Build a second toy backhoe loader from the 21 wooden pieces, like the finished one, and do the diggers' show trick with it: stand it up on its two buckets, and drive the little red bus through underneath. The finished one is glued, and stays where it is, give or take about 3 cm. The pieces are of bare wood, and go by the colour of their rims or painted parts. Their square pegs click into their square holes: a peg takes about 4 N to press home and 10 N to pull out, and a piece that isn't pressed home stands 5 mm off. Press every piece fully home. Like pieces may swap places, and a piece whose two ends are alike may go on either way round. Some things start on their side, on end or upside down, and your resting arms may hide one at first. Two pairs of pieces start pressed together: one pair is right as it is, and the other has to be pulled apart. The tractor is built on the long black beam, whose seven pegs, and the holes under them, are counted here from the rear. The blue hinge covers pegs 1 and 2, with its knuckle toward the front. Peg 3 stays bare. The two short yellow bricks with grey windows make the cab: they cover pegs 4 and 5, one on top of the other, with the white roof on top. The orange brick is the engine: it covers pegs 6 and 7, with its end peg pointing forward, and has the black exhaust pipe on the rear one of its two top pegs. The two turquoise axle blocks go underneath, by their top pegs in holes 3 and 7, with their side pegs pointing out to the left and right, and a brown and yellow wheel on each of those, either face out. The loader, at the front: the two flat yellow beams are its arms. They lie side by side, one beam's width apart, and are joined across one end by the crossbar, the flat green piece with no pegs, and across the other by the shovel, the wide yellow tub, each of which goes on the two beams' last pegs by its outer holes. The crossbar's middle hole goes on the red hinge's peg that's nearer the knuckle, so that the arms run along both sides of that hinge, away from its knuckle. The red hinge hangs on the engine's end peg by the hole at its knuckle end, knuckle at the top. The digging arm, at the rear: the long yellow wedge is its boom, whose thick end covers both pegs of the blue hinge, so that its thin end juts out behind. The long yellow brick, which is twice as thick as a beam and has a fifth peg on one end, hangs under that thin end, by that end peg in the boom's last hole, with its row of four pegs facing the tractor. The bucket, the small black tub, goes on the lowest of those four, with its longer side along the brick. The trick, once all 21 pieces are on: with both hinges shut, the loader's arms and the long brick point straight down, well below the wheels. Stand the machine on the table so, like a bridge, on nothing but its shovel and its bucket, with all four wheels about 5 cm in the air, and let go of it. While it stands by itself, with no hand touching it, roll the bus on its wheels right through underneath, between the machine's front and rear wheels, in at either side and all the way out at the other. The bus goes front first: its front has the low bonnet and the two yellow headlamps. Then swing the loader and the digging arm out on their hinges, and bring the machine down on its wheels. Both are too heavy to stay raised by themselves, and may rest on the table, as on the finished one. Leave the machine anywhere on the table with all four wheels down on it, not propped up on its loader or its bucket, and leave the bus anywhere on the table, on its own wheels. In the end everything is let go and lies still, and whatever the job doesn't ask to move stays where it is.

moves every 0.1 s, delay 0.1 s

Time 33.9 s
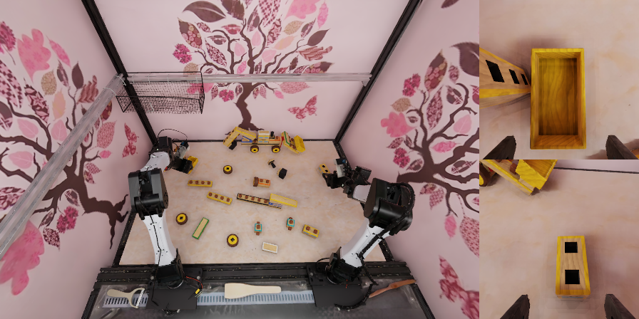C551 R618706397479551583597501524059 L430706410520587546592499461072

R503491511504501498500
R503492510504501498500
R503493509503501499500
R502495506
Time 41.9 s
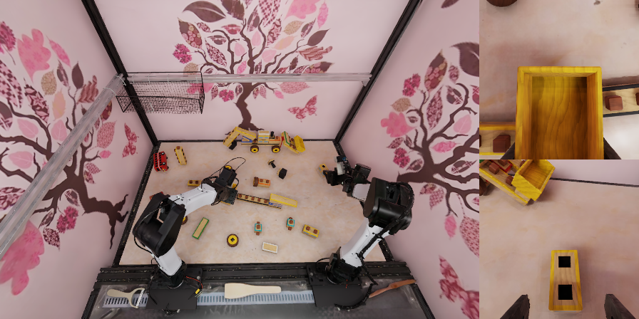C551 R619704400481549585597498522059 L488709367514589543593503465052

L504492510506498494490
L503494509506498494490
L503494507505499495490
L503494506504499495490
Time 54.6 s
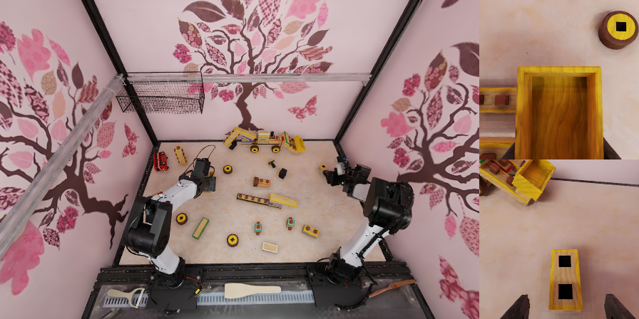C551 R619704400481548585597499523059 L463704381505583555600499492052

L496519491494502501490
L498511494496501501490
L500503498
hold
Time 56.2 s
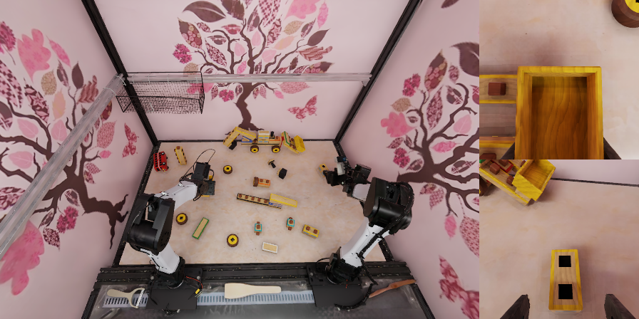C551 R619704400481548585597499523059 L461710378503586550600501492052

L500501501
hold
hold
hold
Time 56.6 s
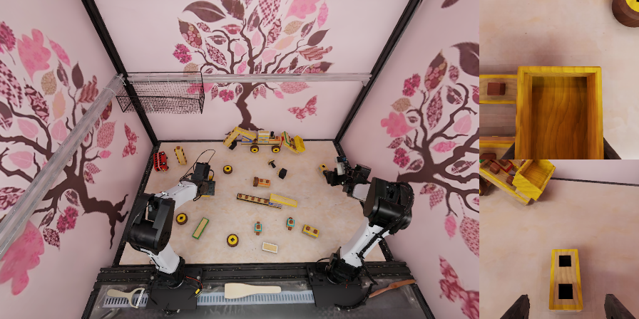C551 R619704400481548585597499523059 L461710378503586550600501492052

L500501501
hold
hold
L500501500
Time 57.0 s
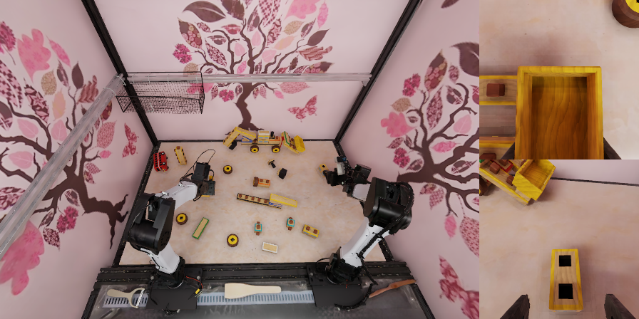C551 R619704400481548585597499523059 L461710378504586550600501492052

L500501500
hold
L500502500
hold
L500502499
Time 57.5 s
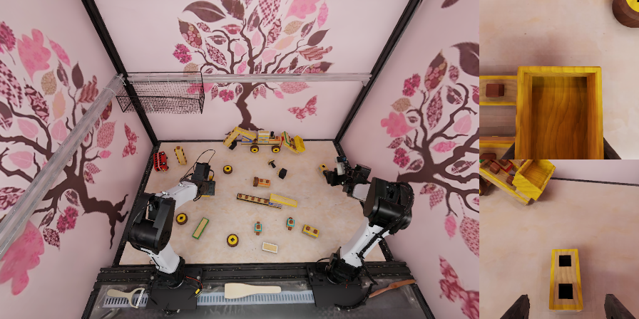C551 R619704400481548585597499523059 L461710378504586551600501492052

L500502499
L500503499
L499508498499500500490
L499513495497500500490
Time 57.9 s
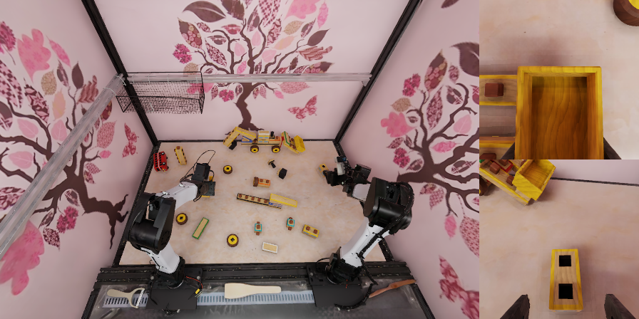C551 R619704400481548585597499523059 L461711378504586551600501492052

L498517489494500501490
L497522482490500501490
L496522481490500502490
L496520481490500502490
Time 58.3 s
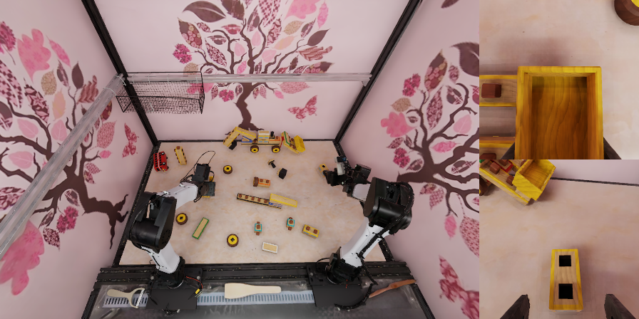C551 R619704400481548585597499523059 L461712379504586551600501492052

L497519481490500501490
L496517482490500501490
L496517482490500501490
L497517482490500501490
L497517482490500502490
L497517482490500502490
L497517482490500502490
L496517482490500502490
L496517482491500502490
L496517482491500502490
L496516483491500501490
L498506493496499500490
L500496503501499500490
L501494502
L500492501
L499493501
L499493501
L500493501
L500493501
L500493501
L500493501
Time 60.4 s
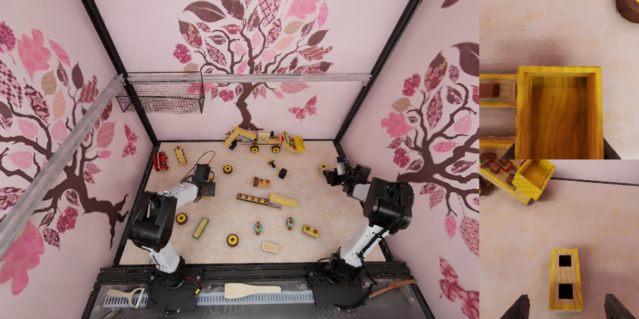C551 R619704400481548585597499523059 L461713378504586551600501492052

L500493501
L500493501
L500494502
L500494502
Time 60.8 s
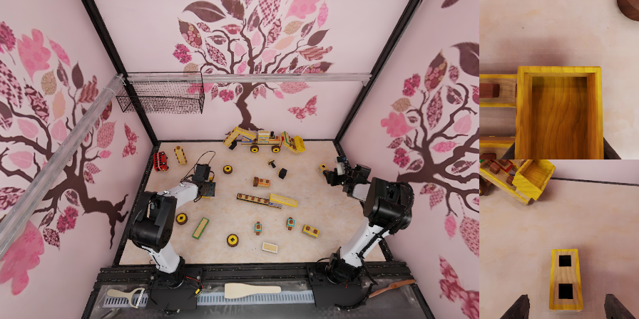C551 R619704400481548585597499523059 L461713378503587549600501492052

L501494503
L501494504
L501495505
L501495505
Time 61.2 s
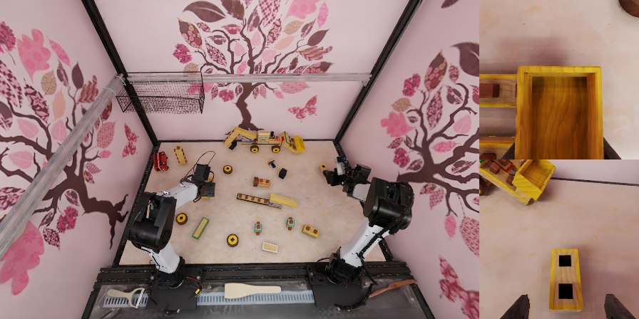C551 R619704400481548585597499523059 L461713377503587549600501492052

L501495506
R500497507501500499500 L501499505
R501495513502500499500 L501502505
R499499519 L501502505502500499529
R497505522 L501502504502500499529
R496512522 L501503503502500499521
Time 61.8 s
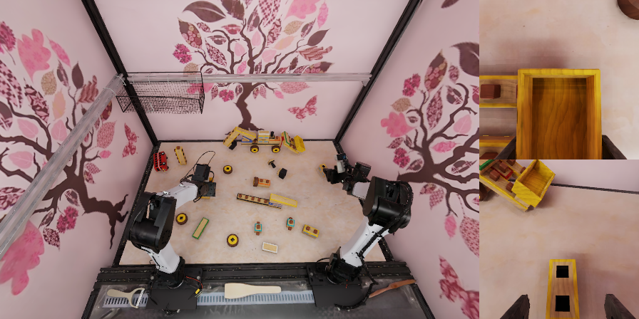C551 R618703404480547586597499524059 L461712378503587550600500492079

R497512522 L502503502
R499508524502502498500 L502492500
R500506524503502498500 L503481497501501500500
R501502519503502498500 L503481497
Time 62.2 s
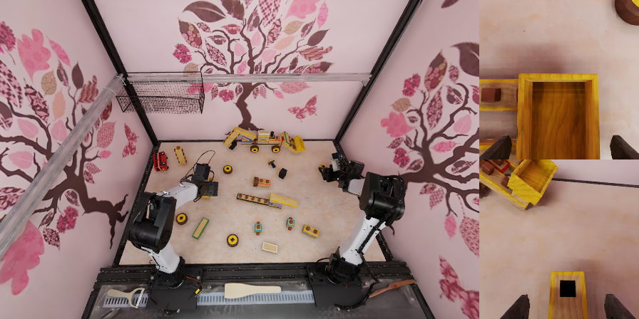C551 R616708408479549585597500525059 L461711378504586551600500492079

R502501515503502498500 L501483492
R502500513503502499500 L499491485497500501500
R501503509502502499500 L498494481495500501500
R500506505 L498495481495500501500
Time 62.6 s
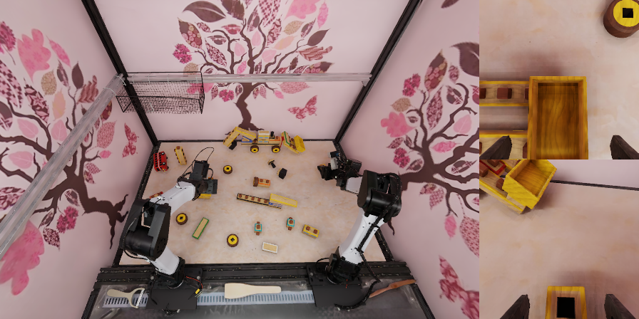C551 R616709412479548585597499524059 L461704377505585553600499492079

R500507502500502499500 L498496484496500501500
R500507500 L499498487496500501500
R500507500 L500499488496500501500
R500507500 L500499489496500502500
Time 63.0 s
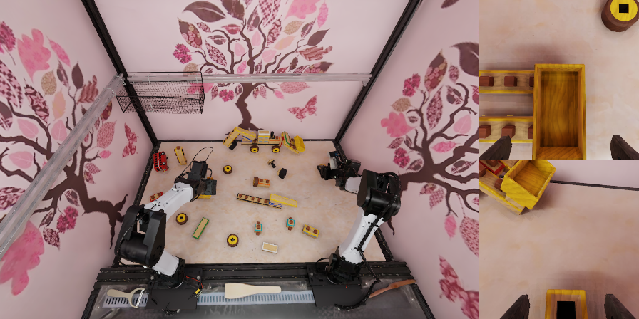C551 R616709412479548585597499524059 L461701374504586551600499492079

R500507500 L500497490497500501500
R500508500 L499495491
R500508501 L499497494
R499507500 L500499496
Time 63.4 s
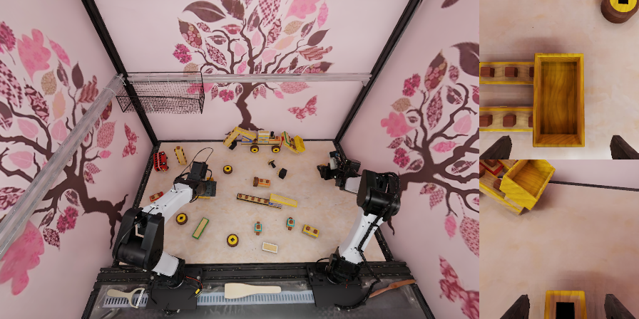C551 R616710412480548586597499524059 L461700371504586550600499492079

R500505500 L500502497
L500502498
L500502498
L500502498
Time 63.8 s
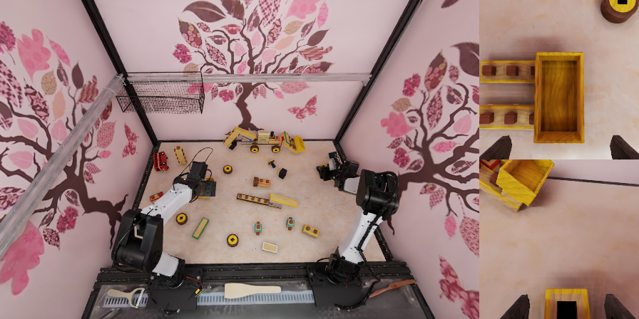C551 R616711412481548586597498523059 L461700371504587550600499492079

R500500501499500500460
R500501500499500501460
R500501500499500501477
R500500500499499501487
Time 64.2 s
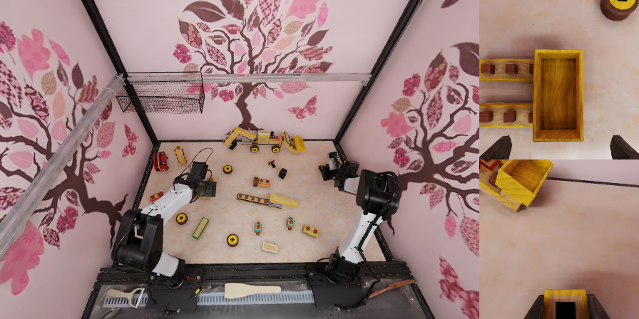C551 R616711412481548586597498522031 L461700370504587549600500492079

R500500500499499500487
R500500500499499500487
R499500500
R500500500
hold
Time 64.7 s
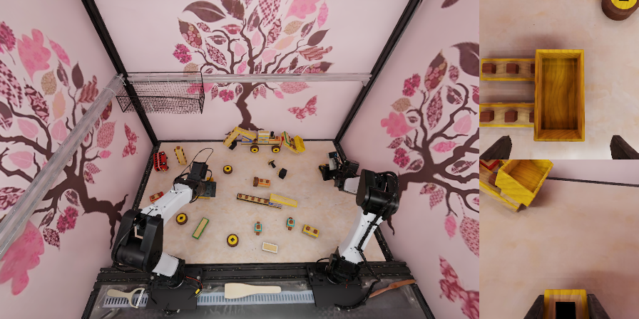C551 R616711413481548585597499522031 L461700370504587549600500493079

hold
hold
hold
hold
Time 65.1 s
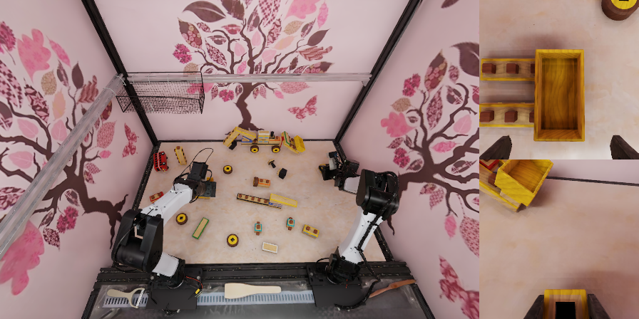C551 R616711413481549585597499523031 L461700370504587549600500492079

R500486503502500500490
R501471506504500499490
R502458508506500498490
R489456501504501505490
R476454494502502512490
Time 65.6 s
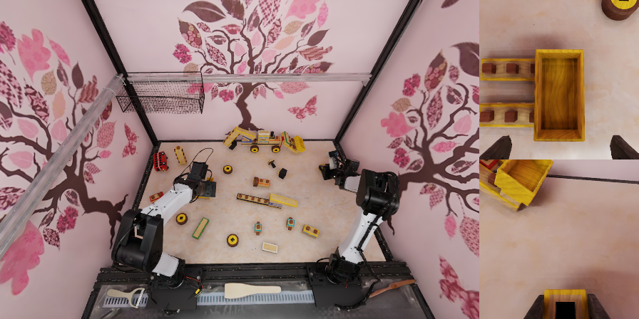C551 R616709413480550584597500523031 L461700370504587549600500492079

R476461494502501512490
R468469490500501517490
R464476487497502522490
R471481488497503518490
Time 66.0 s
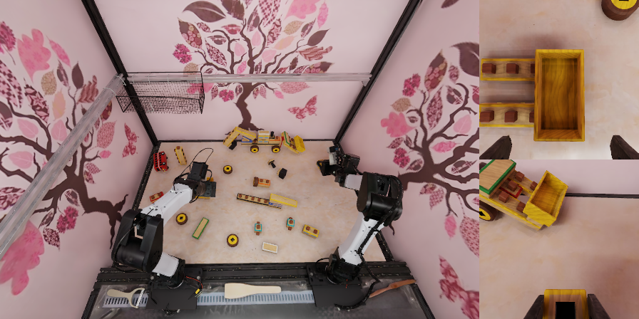C551 R608702411474549583597514521031 L461700370504587549600500492079

R467474490498503520490
R466468490498504522490
R473472491499503518490
R468470490498503519490 L509492502504502495512
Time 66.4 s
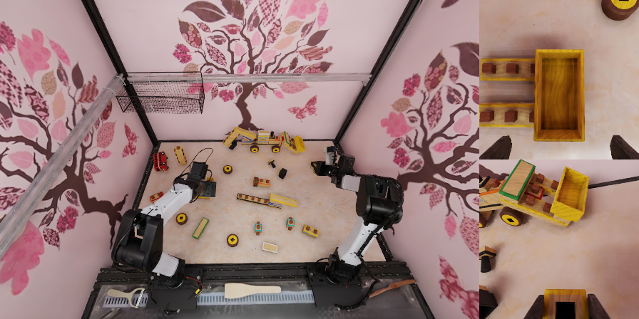C551 R598698408467548581593533518031 L461700370504587549600500492079

R466471490496503521490 L519483504508504490512
R472475490497503518490 L518484504508504490507
R469473489496502519490 L526478505510506486500
R467472488495503521490 L532478505511507482500
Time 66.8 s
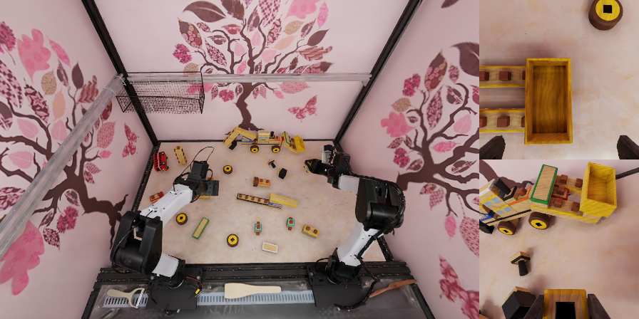C551 R589693406461547579586549514031 L465696372510584554599495490090

R473475490496503517490 L528484502509507485500
R468473489495502519490 L531483502509508483500
R467472488494503521490 L535481503510510481500
R474475489495503517490 L529483502509509484500
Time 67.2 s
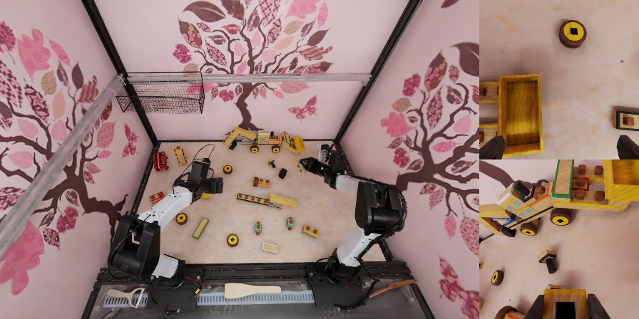C551 R580689404454546576577564507031 L473692374525577559597482483090

R470471489495502518490 L532483502509510483500
R469467490494502519490 L534481503510511482500
R474470492496502516490 L530484502508510485500
R470465492495502518490 L533481502509512484500
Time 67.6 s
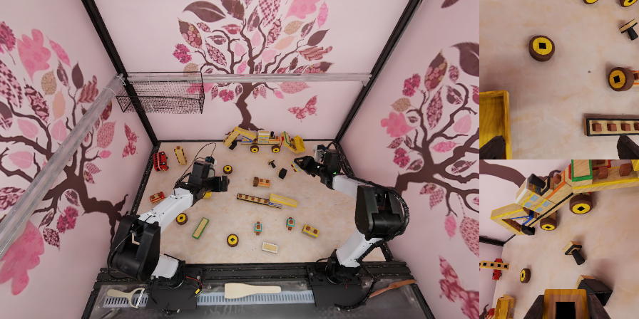C551 R570686401448545572565576500031 L481688375539568561592470474090

R469460494495502519490 L535479503510513482500
R474461496497502516490 L531483502509511484500
R470458495496502518490 L534482502510513483500
R467457493494502520490 L538479503510515482500
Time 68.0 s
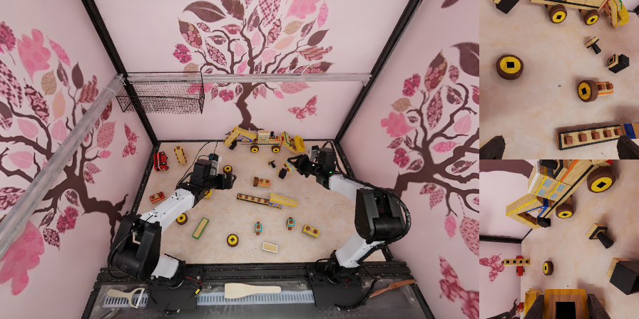C551 R562682399442544569553584491031 L489683377553557563585461464090

R474462494496502516490 L531482502509513486500
R477465495497501514490 L527481501509512487500
R482469496497502512490 L525477502510512488500
R481470496496502512490 L526475503510512488500
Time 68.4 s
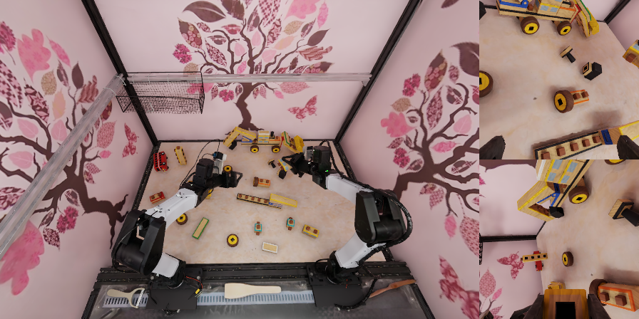C551 R555678397437543565542589482031 L496680378563548561577454456090

R477470494496501513490 L527474503510513488500
R478469494496501513490 L528472503511513488500
R479469495496502513490 L527469503512513487500
R478467495496502512490 L527470502512513488500
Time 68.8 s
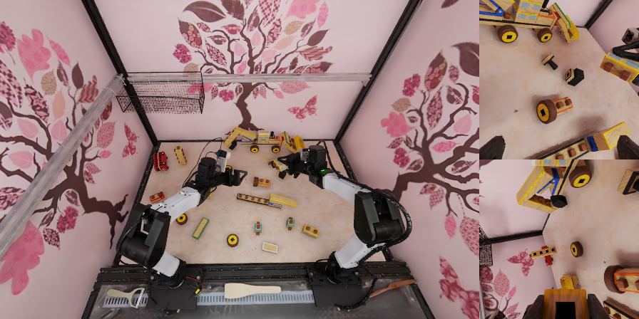C551 R548678395433544560532590470031 L503676379573539556568450446090

R478467495496502512490 L526472501511513488500
R473465493493501514490 L532469501513517486500
R471465492491502515490 L535467501513519485500
R476467494493502513490 L530470500512517487500
